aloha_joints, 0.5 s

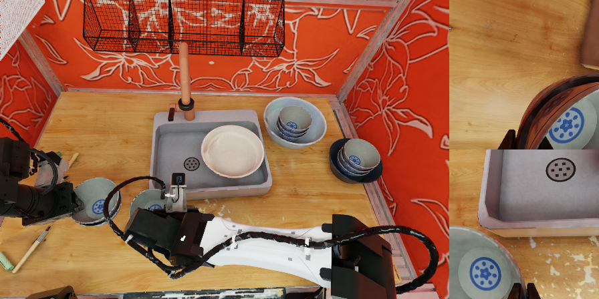R joints 72 107 76 -32 35 63, 222 83 109, 65 19 -74, 8 -98 -18, 6. L joints 10 64 55 -67 14 -4, 217 305 147, 28 -19 -94, 19 -95 25, 17. Camera 0 0 717, 56 -7 -83, -3 -100 7
[0.178, 1.120, 0.951, -1.161, 0.237, -0.067, 0.18, 1.263, 1.867, 1.335, -0.566, 0.607, 1.104, 0.07]

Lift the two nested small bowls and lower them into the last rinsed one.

[0.178, 1.115, 0.951, -1.145, 0.249, -0.068, 0.00, 1.259, 1.965, 1.438, -0.749, 0.426, 1.273, 0.00]
